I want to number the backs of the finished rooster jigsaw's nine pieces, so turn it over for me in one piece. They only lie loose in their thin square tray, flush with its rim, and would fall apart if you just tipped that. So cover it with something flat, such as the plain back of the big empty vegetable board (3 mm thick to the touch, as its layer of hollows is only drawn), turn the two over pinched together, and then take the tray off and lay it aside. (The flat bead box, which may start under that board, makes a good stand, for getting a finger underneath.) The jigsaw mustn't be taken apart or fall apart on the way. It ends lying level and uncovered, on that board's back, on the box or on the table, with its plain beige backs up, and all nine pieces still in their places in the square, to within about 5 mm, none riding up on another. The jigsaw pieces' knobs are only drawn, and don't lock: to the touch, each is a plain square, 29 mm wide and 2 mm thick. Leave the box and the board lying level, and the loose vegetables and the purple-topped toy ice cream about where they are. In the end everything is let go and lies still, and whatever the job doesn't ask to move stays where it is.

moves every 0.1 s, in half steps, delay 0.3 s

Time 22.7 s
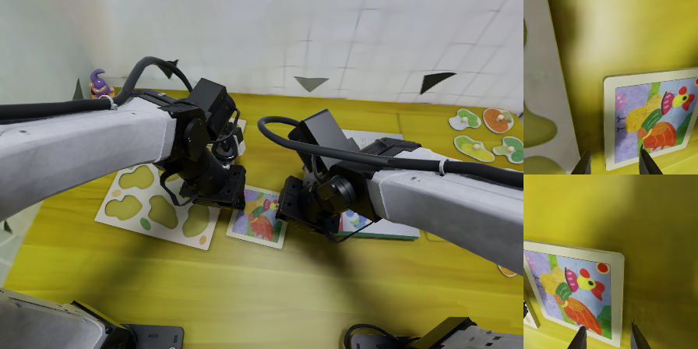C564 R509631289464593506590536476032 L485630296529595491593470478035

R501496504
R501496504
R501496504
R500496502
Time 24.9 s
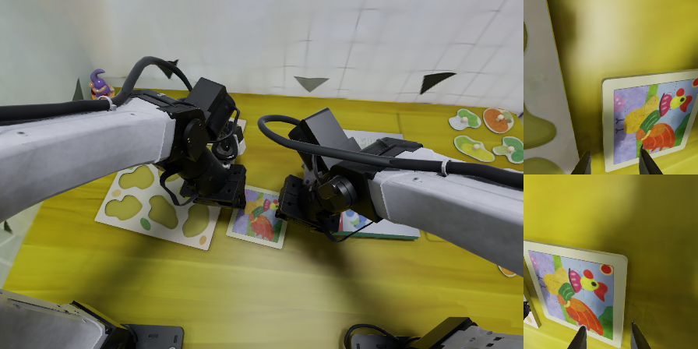C564 R509630291463593509590538478031 L486630296530595493592469477035

R502532486492500497500 L498530489493502505500
R501534486492500497500 L499532492493502503500
R501538484491500496500 L498534489493502503500
R503538484491500494500 L498534489491500504500
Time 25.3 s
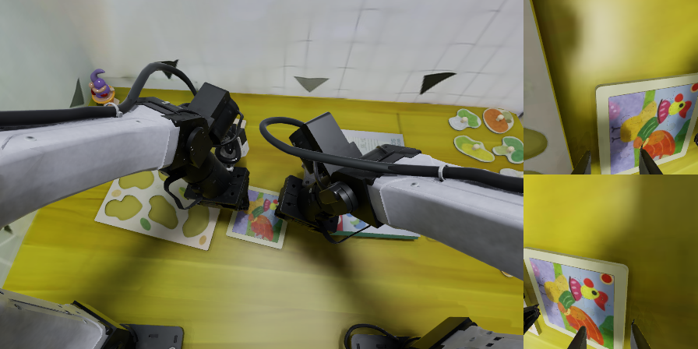C564 R509632291463592511589539478031 L487632296531595494592469476035

R503538484491500494500 L498534489491502504500
R503534484491500496500 L500530490493502503500
R503534482489500494500 L498528489493502503500
R506534479489500494500 L498528489493502505500
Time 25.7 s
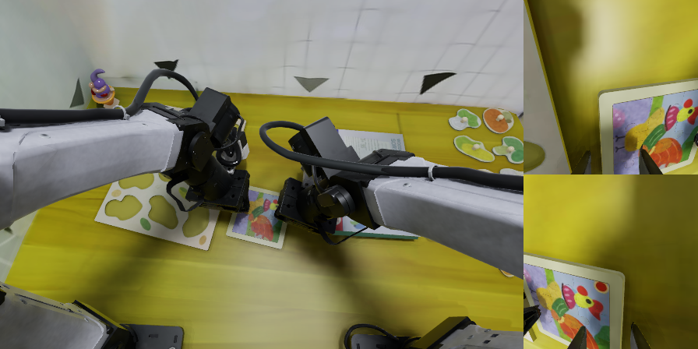C564 R508634292462592512589540478031 L487635296531595494592469477035

R506534479489500494500 L496528487491502504500
R506534479489500494500 L496528487491502504500
R506534477487500494500 L496528487491502504500
R506534477487500494500 L494528487491502504500
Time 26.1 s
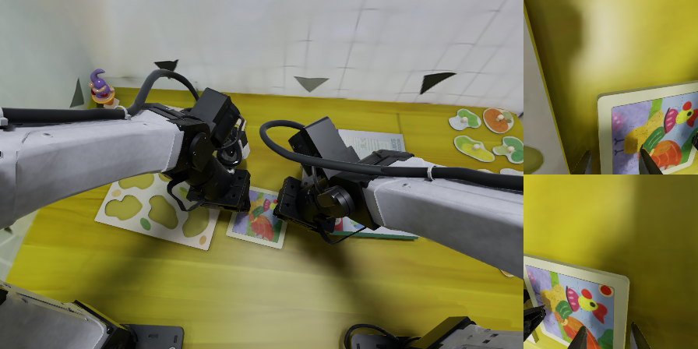C564 R508634292462591513589540478031 L487635297532595495592468476034

R506534477487500494500 L496528487491502504500
R508534477487500494500 L496528487491502504500
R501522474487500494500 L495520483491502504500
R494510468487500494500 L493510481491502504500
R491510472487500494500 L500510480491502504500
R488508477491500496500 L504510480493502505500
R484506489492500499500 L514508480494502501500
R479504492494498501500 L520506481492502499500
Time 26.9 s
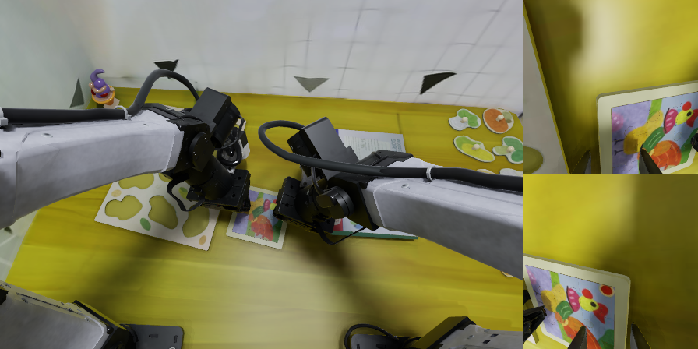C564 R507634291463592511589539478031 L487635297532595495592468476034

R474498497495498503500 L522504482491502496500
R469494503495496505500 L526502482489504494500
R470494507497496508500 L528500483489504492500
R468492508496496509500 L529500485489506492500
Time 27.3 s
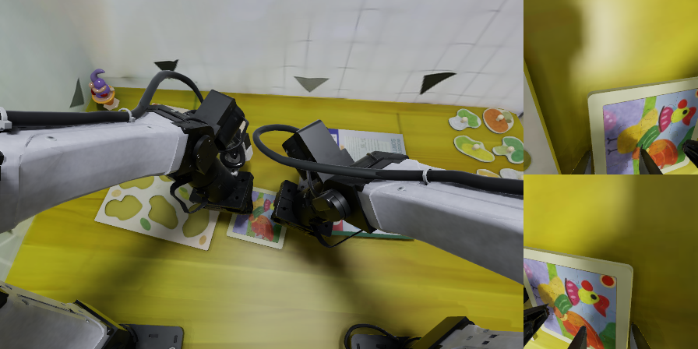C564 R507634290463592511590538477031 L488635296531595494592468477034

R468460508496496509500 L527470485489506492500
R468428506496496509500 L527438485489506492500
R468412510500496510500 L531420497496504489500
R465408514506496513500 L532412514504504487500
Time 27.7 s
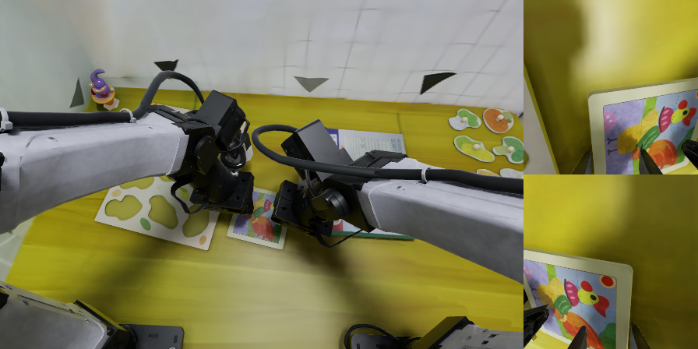C564 R507634289465593509590536476031 L489634294531595492592468477034

R467414514506496513500 L532416514504504487500
R469416513506494513500 L534420512504504487500
R480418519505492515500 L546426516504500487500
R489420525505488515500 L555430520504498487500
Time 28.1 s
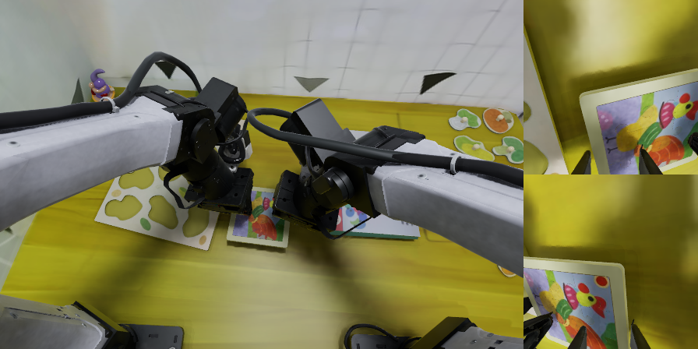C564 R508623289466594507591534475031 L488625292529595487592469478034

R511442539505482515500 L577444526502492488500
R526462547505474517500 L590458530500486490500
R521478540505472519500 L587474526496486491500
R521486540503466519500 L587488524493482493500
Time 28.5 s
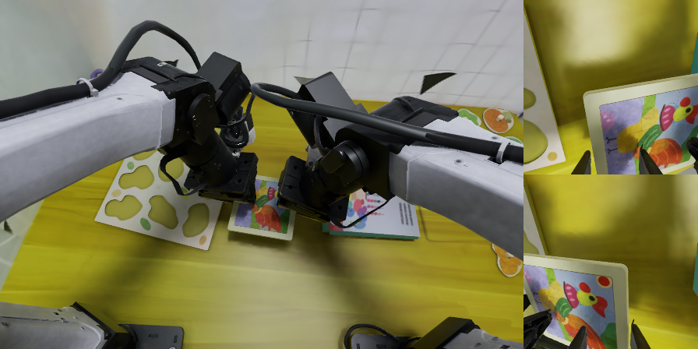C564 R511615292467594506591533476031 L492616295531595492592468479034

R527490541501464516500 L592492529493480493500
R521488540503466519500 L588490530495482493500
R523488543505464519500 L592490533497482493500
R526488545503464519500 L596490534497480493500
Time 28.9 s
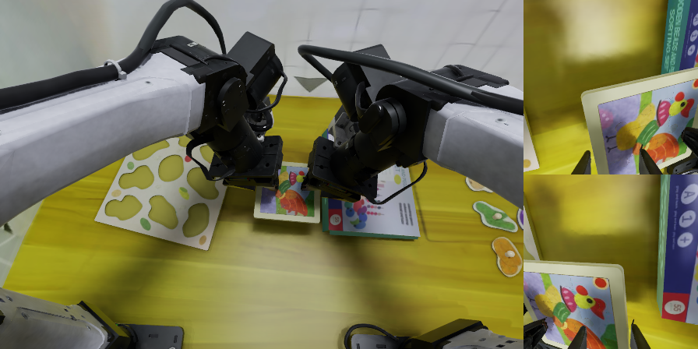C564 R522614298466594504592534482031 L503613299532595495594468487034

R521490542503466519500 L590492532499482494500
R521496542503466519500 L590500532499482494500
R517500540503468519500 L584504529499482496500
R513504539503470519500 L582508529499484496500
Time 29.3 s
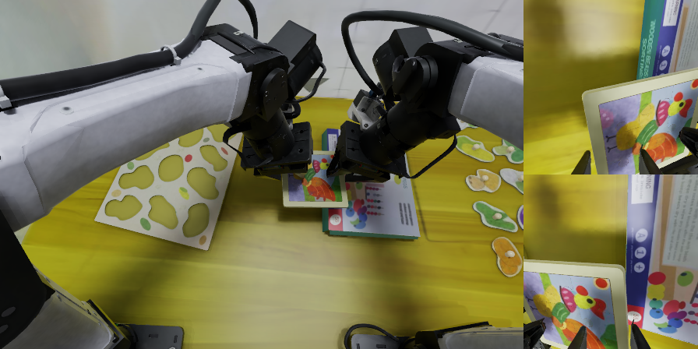C564 R533614305465594500594534492031 L514613304533594498594467497034

R495500526502476521500 L562504519499490496500
R481508517502482521500 L548514515499494494500
R474514511500486520500 L541522511501496494500
R472520507496490520500 L539528509
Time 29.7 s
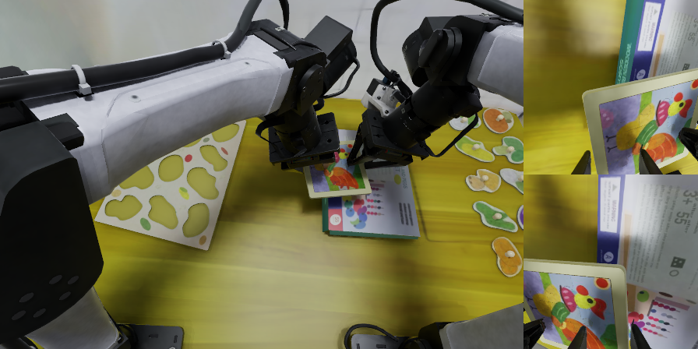C564 R541615310465594497594535502031 L522614308532595500595468506034

R470522507496492520500 L534530502
R467522502496492520500 L532532494497504495500
R464522498494494519500 L530534491494504497500
R461526491493494519500 L527536487492506497500
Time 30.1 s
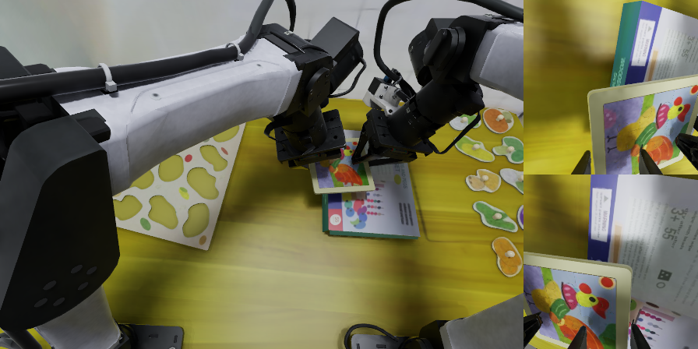C564 R543617312465594498594535506031 L524616311533594504594467508034

R461526489490494521500 L527538485492506497500
R461526489490496521500 L527536485492506497500
R459520489490496521500 L525530484492506497500
R459516489490496521500 L525524484492506497500
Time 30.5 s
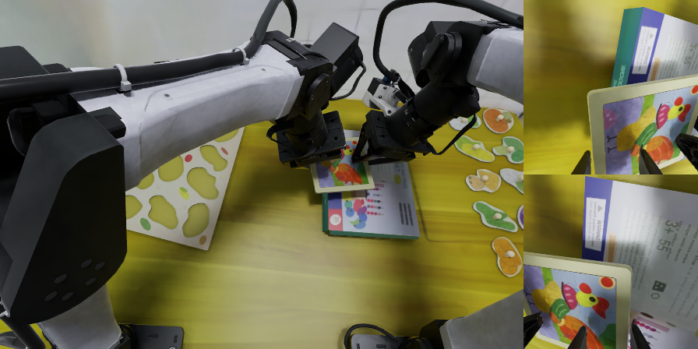C564 R543619313466594499594534508031 L524618312533594505594467509034

R461512489490496521500 L525520484494506497500
R461512489490496521500 L525520484494506497500
R461512489492496521500 L525520484494506497500
R459510489492496521500 L525518484494508497500
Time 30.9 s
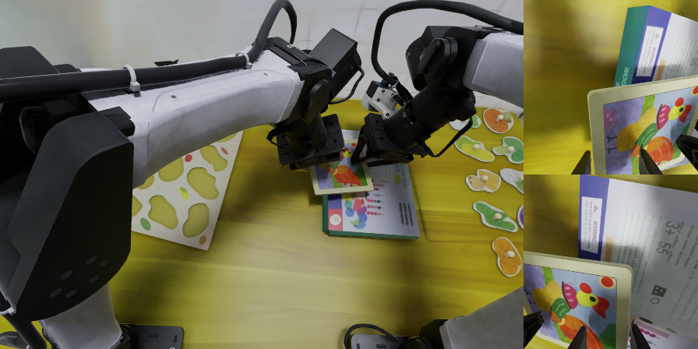C564 R543621313466594499594534508031 L524620312533594504594467509034

R459510489492496521500 L525518484494508497500
R459508491492496521500 L525514486495506495500
R459506491492496521500 L524510488495506495500
R459506491492496521500 L523508488495506495500
R459506491492496521500 L523508488495506495500
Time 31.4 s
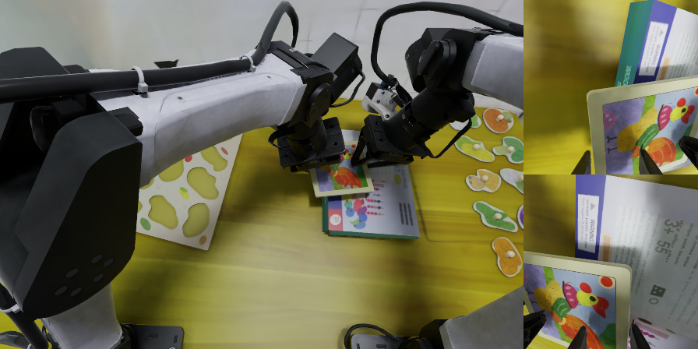C564 R544621313466594498594534508031 L525621311532595504594468509034

R459506491492496523500 L522508490495506495500
R459506491492496523500 L522508490495506495500
R459504491492496521500 L522506490497506495500
R459502493494496521500 L524504490497506493500
R459502493494496521500 L522504490497506493500
R459502493494496521500 L522504490497506493500
R459502493494496521500 L522504490497506493500
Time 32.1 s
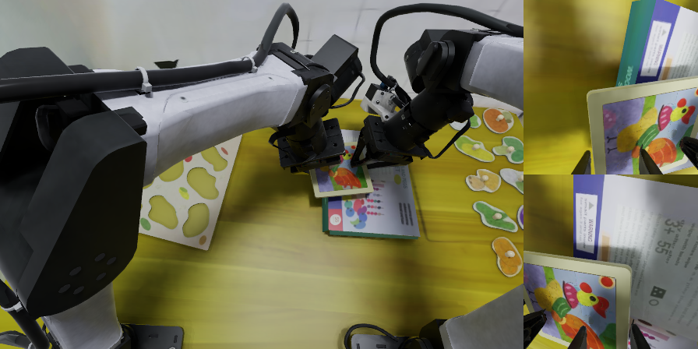C564 R544622313466594498594534507031 L525622311532595503594468509034

R459502493494496521500 L522502490497506493500
R459502493494496521500 L522502490497506495500
R461510493494496521500 L524508490497506493500
R461518493494496521500 L524516490495506493500
R463524491494496519500 L524522488495506493500
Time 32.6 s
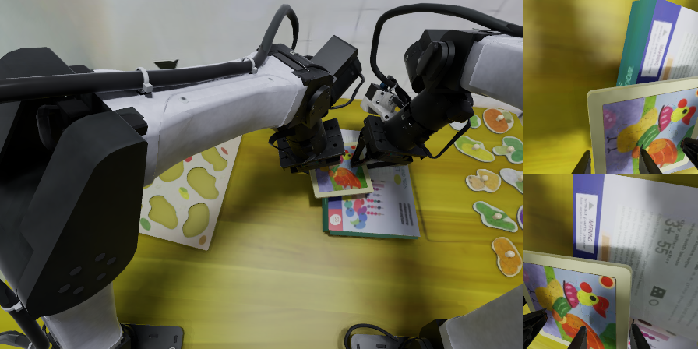C564 R544622312466594497594534507031 L525622311532595503594468509034

R463526491494498519500 L526524489495506493500
R463524491494498519500 L526524489495506493500
R463524491494498519500 L526524489495506493500
R463516491494498519500 L526516489495506493500
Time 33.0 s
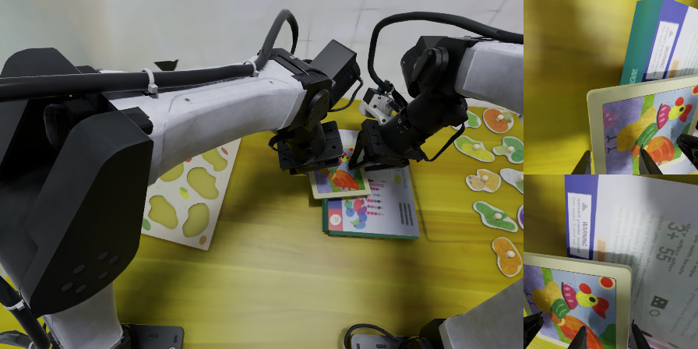C564 R543626313466594497594535507031 L524624311532595504594468509034

R463508489494498519500 L526510489495506493500
R471506491495498515500 L518512489497506495500
R477508492496498513500 L512514492496504499500
R485506493496498509500 L503514492
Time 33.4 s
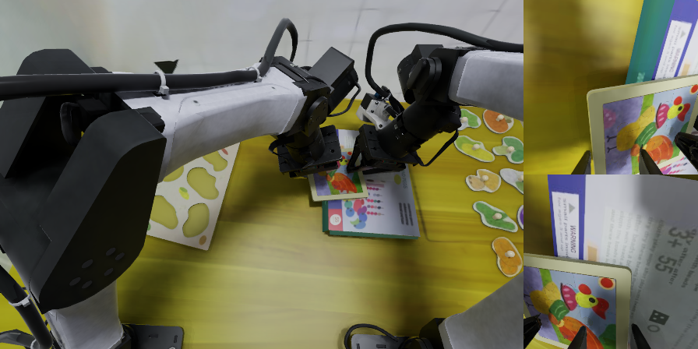C564 R543628313466594497594535507031 L524626311531595504594468509034

R495506493495500507500 L497512493495502503500
R503498494497500508500 L487506492
R511492496497500506500 L479500492
R509464497497498506500 L477466492
